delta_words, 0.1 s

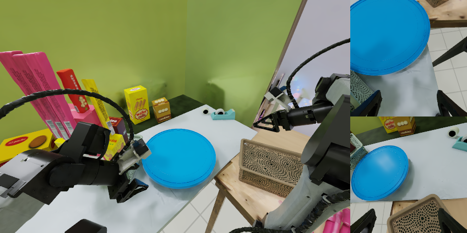R 323 301 401, -62 59 51, 75 26 61, 83. L -114 377 234, 56 74 37, 52 2 -85, 77. Camera 554, -1 55 83, 100 1 0

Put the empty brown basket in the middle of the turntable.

R right 44 down 11 near 17 tipnear 2 cw 7 tipright 1 close 1 L right 43 down 2 away 19 tipaway 1 cw 1 tipright 6 close 1
